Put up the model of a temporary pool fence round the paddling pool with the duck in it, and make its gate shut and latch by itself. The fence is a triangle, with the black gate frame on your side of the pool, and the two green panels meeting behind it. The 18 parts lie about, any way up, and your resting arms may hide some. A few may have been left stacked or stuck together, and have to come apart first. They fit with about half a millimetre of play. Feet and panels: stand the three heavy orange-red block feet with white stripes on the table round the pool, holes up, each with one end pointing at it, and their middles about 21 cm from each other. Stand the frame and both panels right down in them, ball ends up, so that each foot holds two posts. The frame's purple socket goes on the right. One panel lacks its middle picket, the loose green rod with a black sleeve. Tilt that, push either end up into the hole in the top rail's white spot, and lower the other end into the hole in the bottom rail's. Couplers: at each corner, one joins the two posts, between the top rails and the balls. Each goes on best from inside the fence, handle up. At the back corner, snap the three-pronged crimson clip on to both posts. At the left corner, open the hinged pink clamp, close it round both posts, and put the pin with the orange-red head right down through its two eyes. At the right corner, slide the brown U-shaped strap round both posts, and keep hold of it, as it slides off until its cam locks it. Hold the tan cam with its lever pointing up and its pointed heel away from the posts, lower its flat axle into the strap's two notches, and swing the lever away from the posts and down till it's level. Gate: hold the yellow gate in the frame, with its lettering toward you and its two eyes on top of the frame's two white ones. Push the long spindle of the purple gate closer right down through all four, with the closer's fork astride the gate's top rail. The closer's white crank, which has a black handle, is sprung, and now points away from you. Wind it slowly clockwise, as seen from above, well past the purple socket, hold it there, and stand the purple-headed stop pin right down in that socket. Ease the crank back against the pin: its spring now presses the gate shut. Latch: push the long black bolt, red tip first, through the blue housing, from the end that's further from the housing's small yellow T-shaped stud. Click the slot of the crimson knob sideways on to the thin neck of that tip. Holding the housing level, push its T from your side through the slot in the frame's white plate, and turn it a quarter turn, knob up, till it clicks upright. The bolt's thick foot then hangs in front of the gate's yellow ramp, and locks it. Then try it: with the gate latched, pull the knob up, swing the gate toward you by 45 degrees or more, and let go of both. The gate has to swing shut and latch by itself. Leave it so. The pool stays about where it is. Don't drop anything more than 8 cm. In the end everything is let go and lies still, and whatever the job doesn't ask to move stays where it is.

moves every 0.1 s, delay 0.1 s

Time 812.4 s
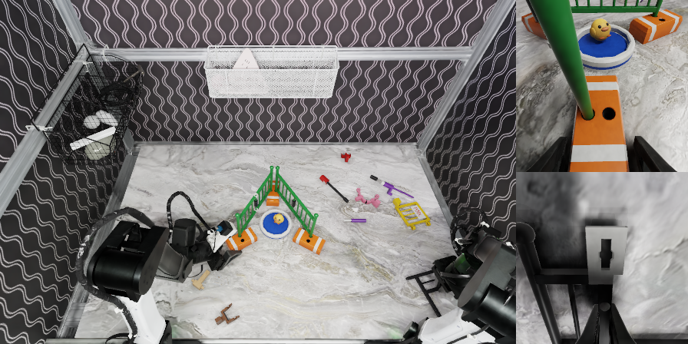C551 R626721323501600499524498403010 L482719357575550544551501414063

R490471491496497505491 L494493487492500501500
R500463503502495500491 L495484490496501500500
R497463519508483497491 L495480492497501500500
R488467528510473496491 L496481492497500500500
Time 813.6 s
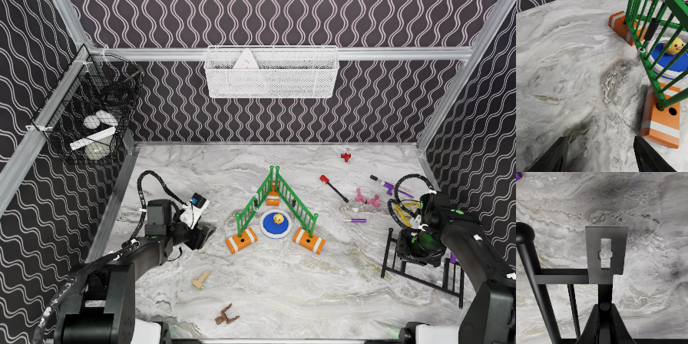C551 R596703339498599514595507469010 L460703369549560563579499439063

R434467506518443499491 L496496500498496499500
R433466502518444500491 L499497498
R433465494519444501491 L499495499
R433465489519444502491 L500495500
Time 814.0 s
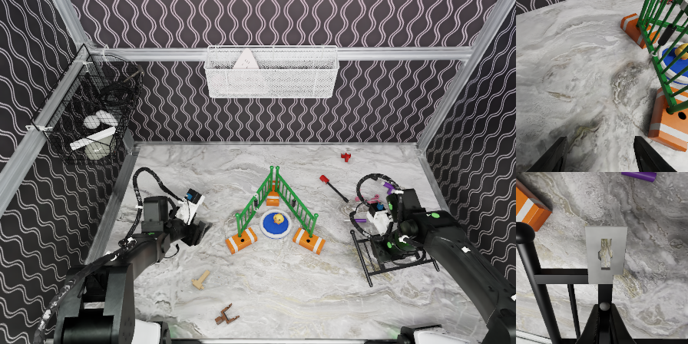C551 R572695339486596523593505536010 L458702370547561564582498443063

R435465481520443503491 L500495501
R437464476521443504491 L500496501
R440463469521443505491 L500498501
R442462464521444506491
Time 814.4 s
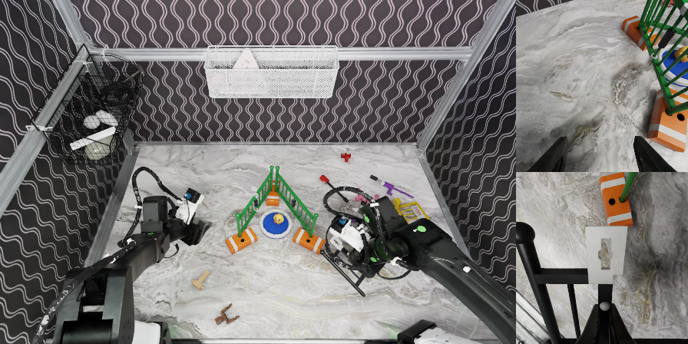C551 R555689331473593525563498577010 L458701370546561565583497444063

R446461457521444508491
R450462452521444509491
R457462447522444511491
R462461443521444512491
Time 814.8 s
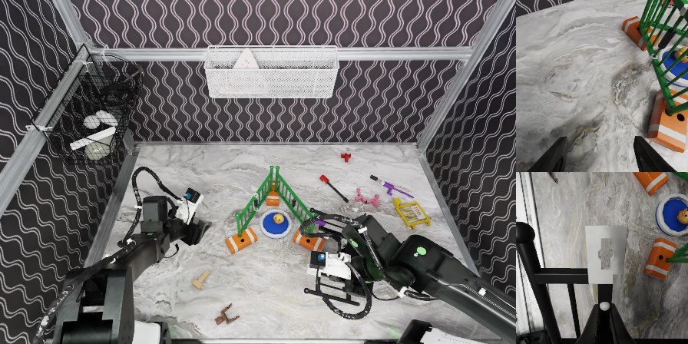C551 R538681314455588518503482598010 L458701370546561565583497444063

R469460439521445514491
R473460436521445516491
R482461434520445518491
R488460433519445519491
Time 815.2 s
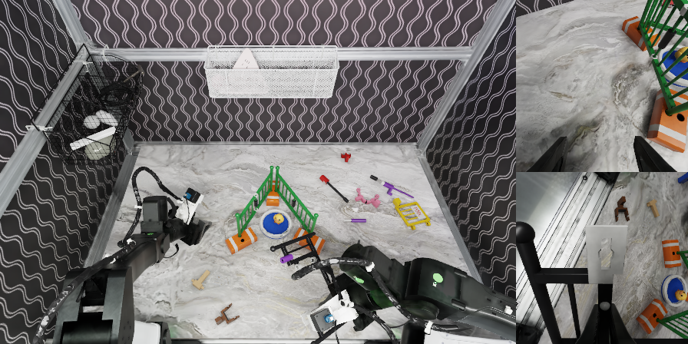C551 R530674294442581502452463579010 L458701370546561565583497444063

R495461432518445520491
R501461431518445521491
R510461432516445524491
R517460433515446526491
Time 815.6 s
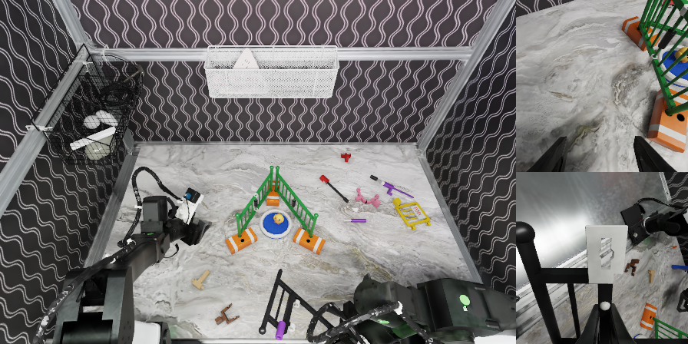C551 R531667272436574480424444534010 L458701370546561565583497444063

R525460436513447528491
R532459438512446529491
R537460445507451528491
R542460450502455527491
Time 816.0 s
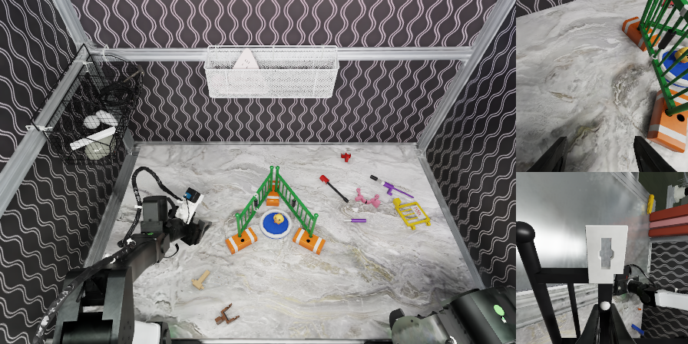C551 R541660253440565453433427484010 L458701370546561565583497444063

R530467467499469520491
R516473482497483514491
R503478493496493509491
R501480495496496508491
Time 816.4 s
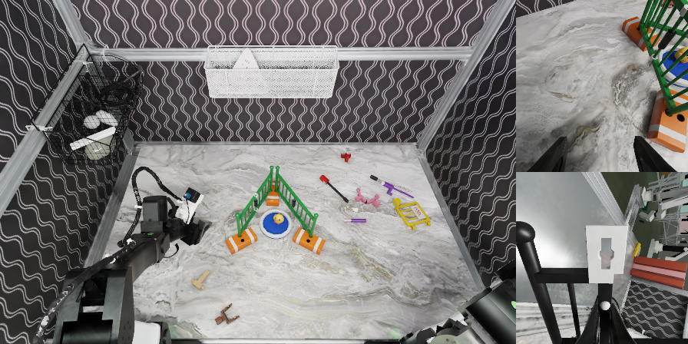C551 R548657246446560441447421467010 L458701370546561565583497444063

R501480495495497507491
R501481495495497507491
R500482496495498506491
R500487496496498505491
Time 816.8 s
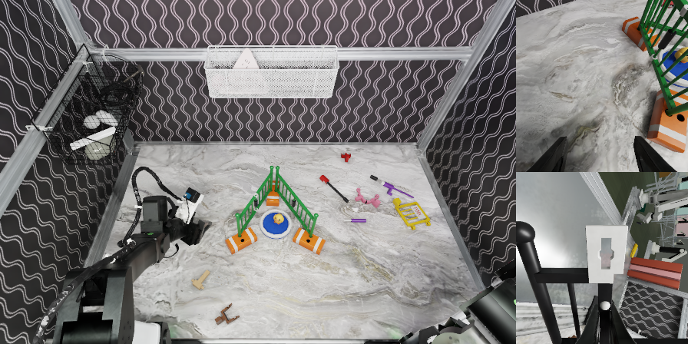C551 R549654245446558439450419468010 L458701370546561565583497444063

R499491497497498504491
R499495498499499503491
R499497499
hold
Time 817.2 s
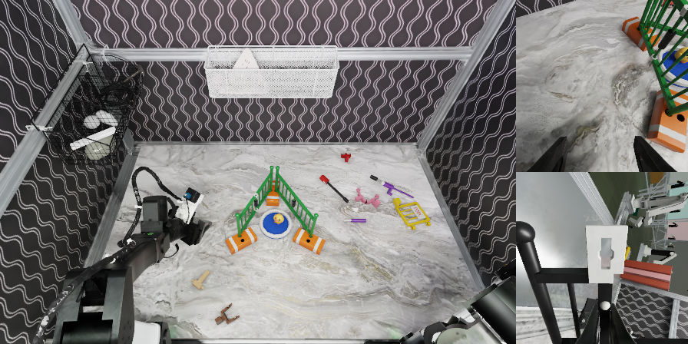C551 R549652245445555437453417469010 L458701370546561565583497444063

hold
hold
R516491489504484513491
R533482478507467527491
R537463471501465534491
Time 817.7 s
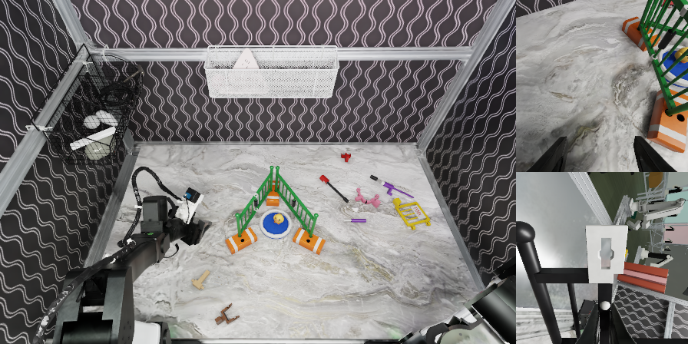C551 R553650241449551430467414462010 L458701370546561565583497444063

R530450472493473534491
R486455479489499521491
R446465485488521508491
R413477497486540498491
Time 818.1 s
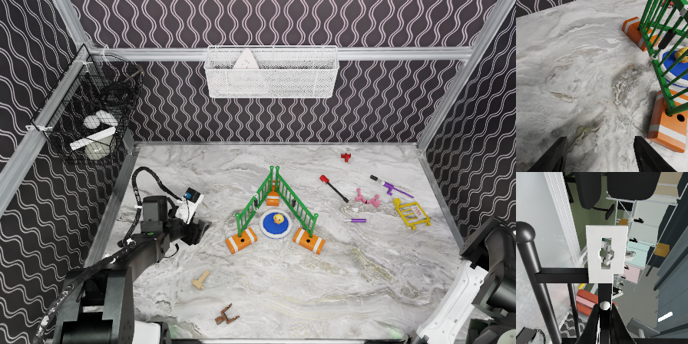C551 R558637233454532418498407465010 L458701370546561565583497444063

R402484504484546492491
R403484517479547493491
R407481527476548495491
R411482537473548498491
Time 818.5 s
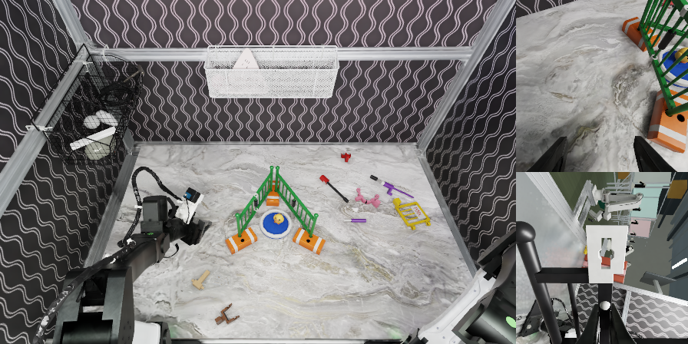C551 R528636235424530443476405482010 L458701370546561565583497444063

R415484542472547500491
R419486552470547503491
R424489558469547505491
R432489566468547509491
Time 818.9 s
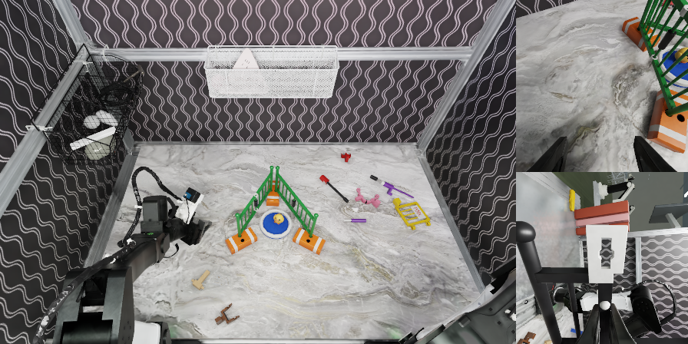C551 R504637246407526472470405511010 L458701370546561565583498444063

R438492570468546512491
R446495577468546515491
R453498581468545517491
R463500586469544521491
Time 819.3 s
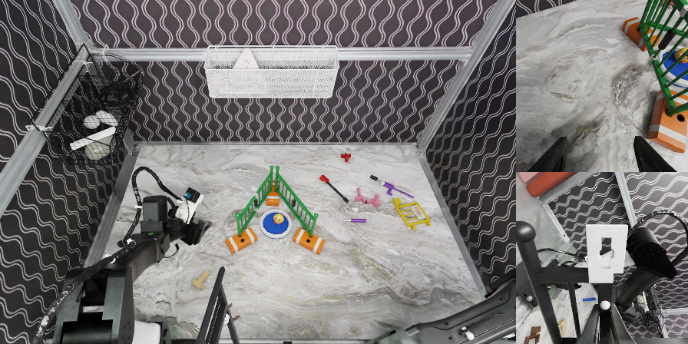C551 R482640269403517516493413548010 L458701370546561565583498444063

R470503588470544524491
R480505590472544527491
R488509590474543529491
R499512590476542532491
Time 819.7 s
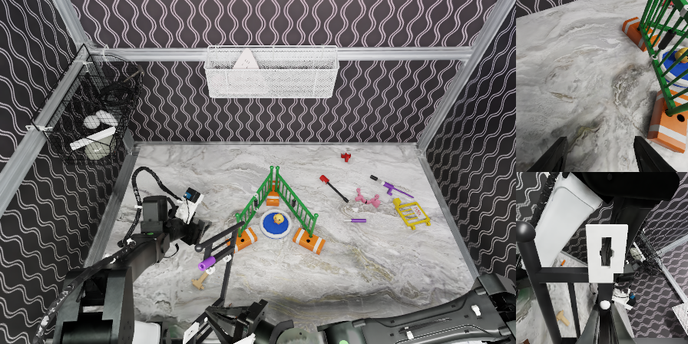C551 R472646296416510553531428563010 L458701370546561565583498444063

R507514589478542534491
R517518587480541536491
R524522585482541537491
R534525581486540538491
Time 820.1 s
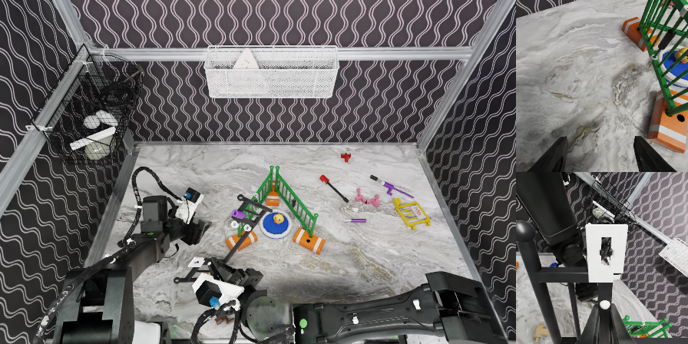C551 R474655324443503582572454552010 L458701370546561565583498444063

R540528577488540539491
R545534571492537535491
R547541566494535530491
R544538553496529525491
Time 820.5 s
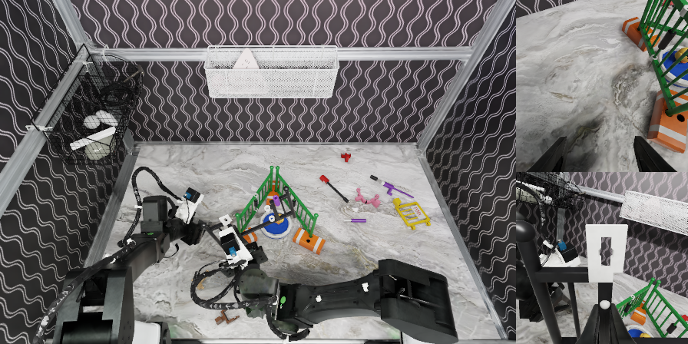C551 R484665345473499596594480527010 L458701370546561565583498444063

R540534542498525521491
R531526529500518517491
R524523521501514514491
R515531512500509508491
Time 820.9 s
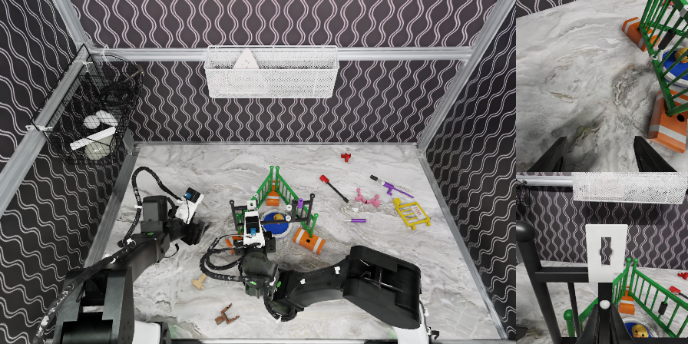C551 R495676360497498600600501503010 L458701370546561565583498444063

R510539506499506502491
R507541503498504497491
R507540502497503495491
R508528501498503496491
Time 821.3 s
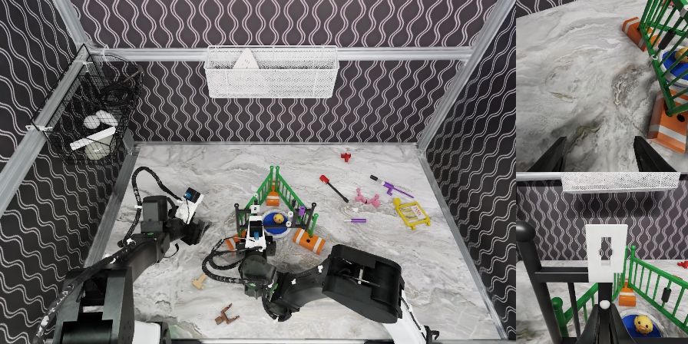C551 R495685361499498600600502501010 L458701370546561565583498444063

R509520501498503496491
R509515501498503497491
R509514501498503496491
R509514501498503496491
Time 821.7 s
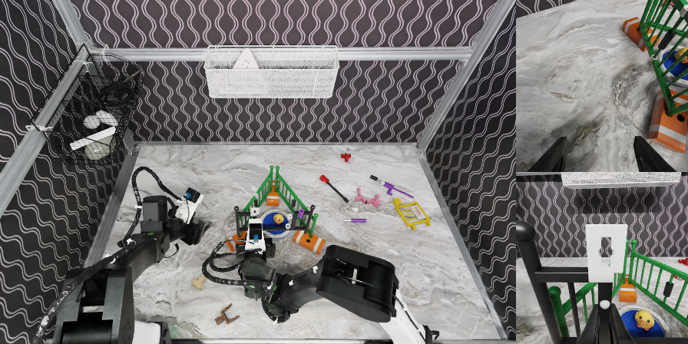C551 R495686361499498600600503501010 L458701370546561565583498444063

R509514501498503496491
R508514500498503496491
R507512501498502496491
R504508500499501497491
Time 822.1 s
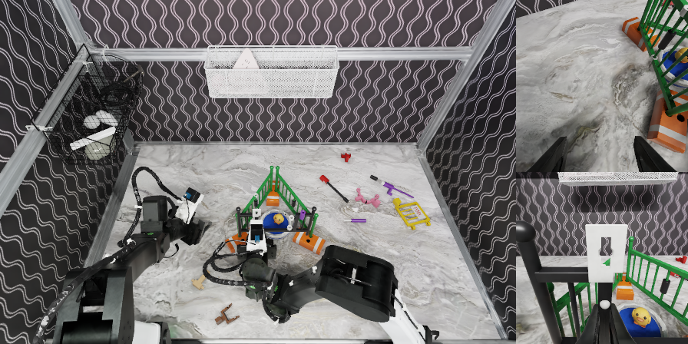C551 R497689361501499600600501499010 L458701370546561565583498444063

R502504500
hold
hold
hold
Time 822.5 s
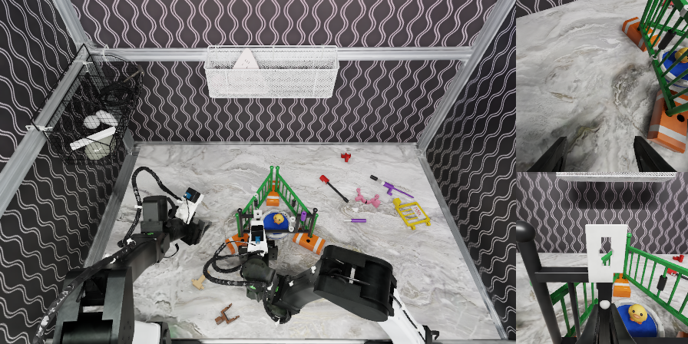C551 R498690361502500600600500498010 L458701370546561565583498444063

hold
R499502498
R499504497500500501491
R499505497
R500506497
R500506497
R500505497500500503491
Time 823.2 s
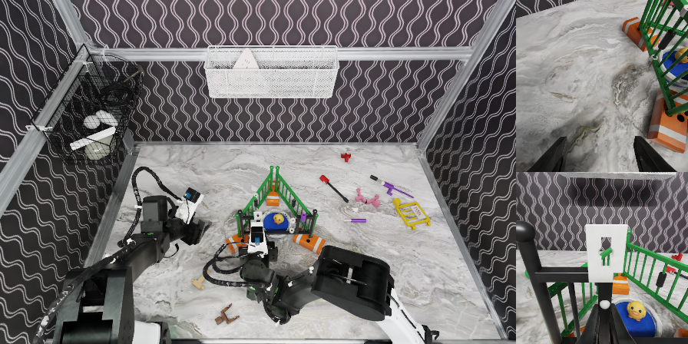C551 R498693361503500600600498497010 L458701370546561565583498444063

R499502497500500504491
R498499497501500504491
R498498497501499503491
R498498497
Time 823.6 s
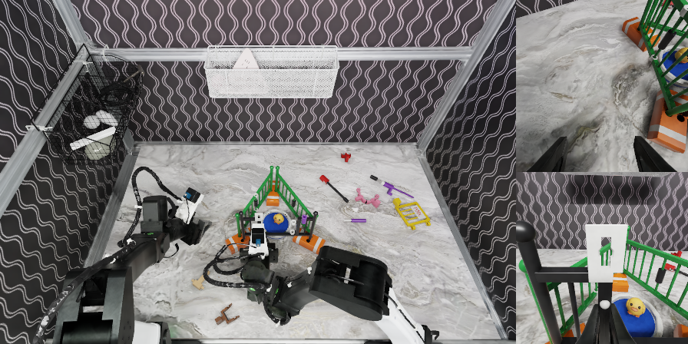C551 R499694361503501600600499497010 L458701370546561565583498444063

R497497497
R497496498
R497497498
R497497498
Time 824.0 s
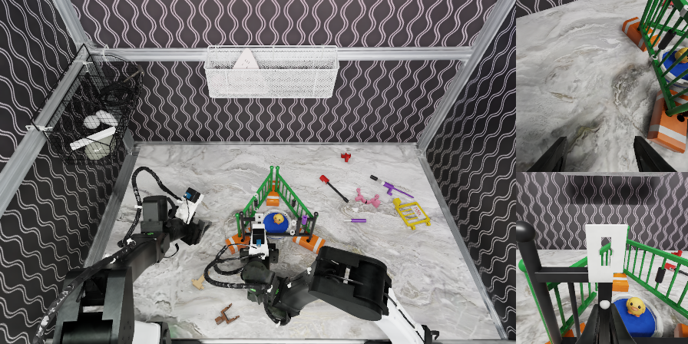C551 R499694361503500600600500497010 L458701370546561565583498444063

R498498499
R498499499
hold
hold
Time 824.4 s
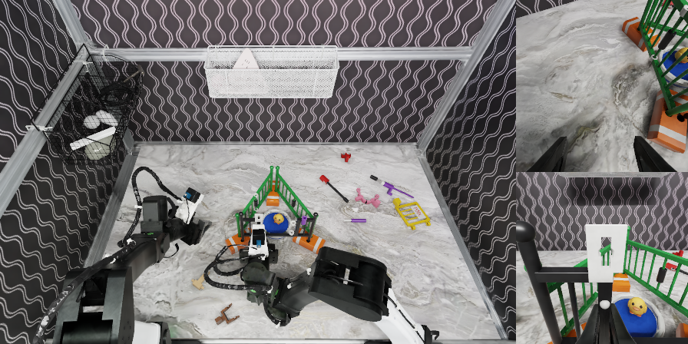C551 R498693360503500600600501497010 L458701370546561565583498444063

R499501500
R499503500
R499505500
R500508501
R500509501
R500509501
R500506501
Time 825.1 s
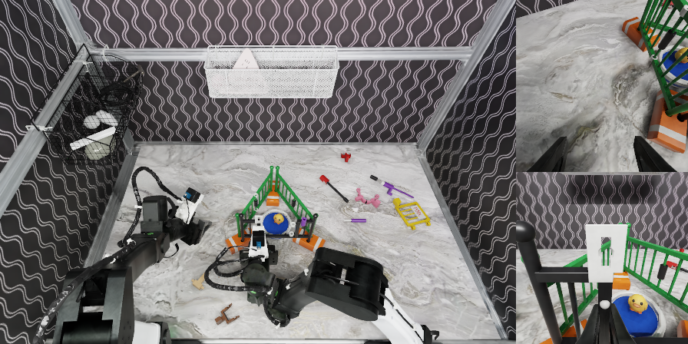C551 R498695360503500600600501497010 L458701370546561565583498444063

R500504501
R500503501
R500503501
R500503501
R500503501
R500503501
R500503501
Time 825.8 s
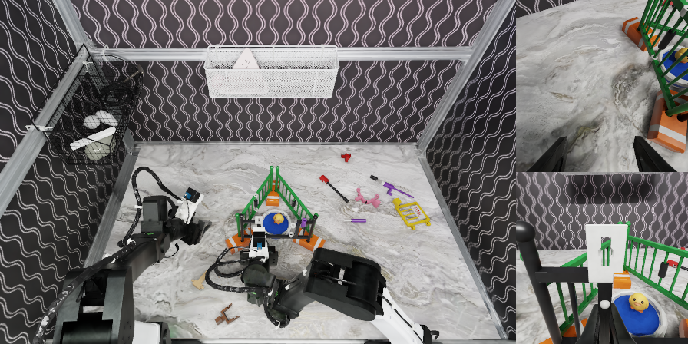C551 R498696360503500600600502497010 L458701370546561565583498444063

R500502501
R500502501
R500502501
R500502501
R500502501
R499507500
R499510500
R499512500
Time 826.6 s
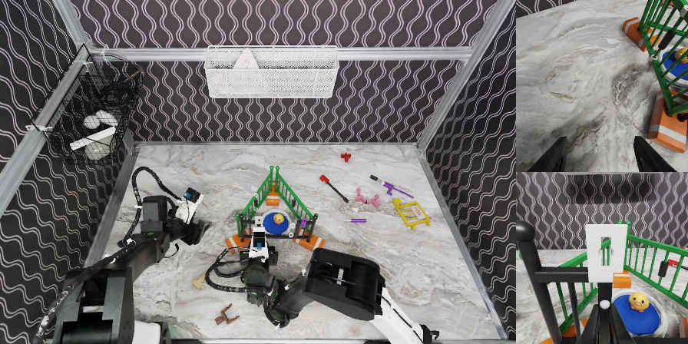C551 R498698360503500600600501497010 L458701370546561565583498444063

R499509500
R500504499500500501491
R500503499500500501491
R500505499
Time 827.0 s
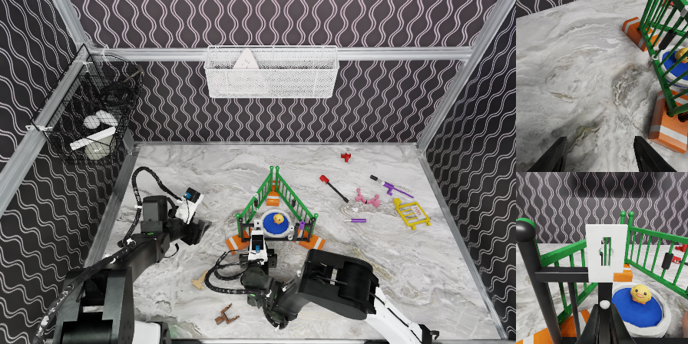C551 R498701360502501600600500498010 L458701370546561565583498444063

R500505499
R500504499
R500504499
R500504499
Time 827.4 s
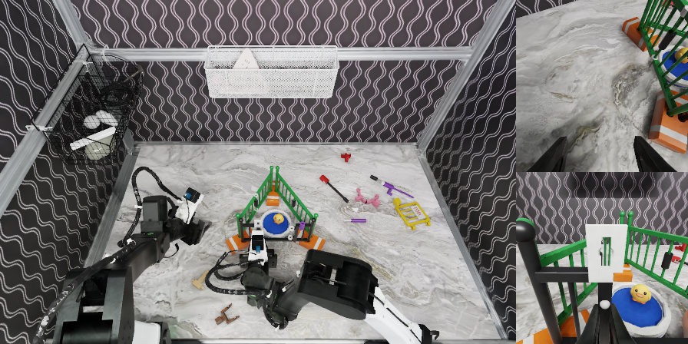C551 R498701360502500600600500498009 L458701370546561565583498444063

R500504500
R500504499
R500504499
R500504499
R500504500
R500504500
R501504500
R501504500
R501504500
R501504500
R500502500500500500514
R500499500500500500511
R500499500500500500508
R499490500
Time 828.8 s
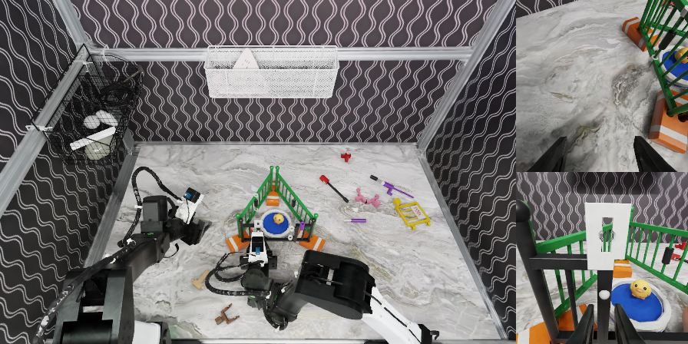C551 R498704360502501600600498498020 L458701370546561565583498444063

R499486500501500504500
R499486500502500504500
R499485500502500504500
R499485500502500504500
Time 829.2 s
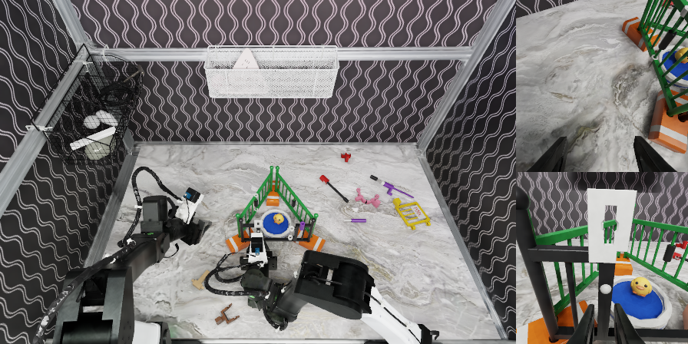C551 R498705360502502600600497498019 L458701370546561565583498444063

R499485500502500504500
R499485500502500504500
R499486500502500503500
R499488500501500503500
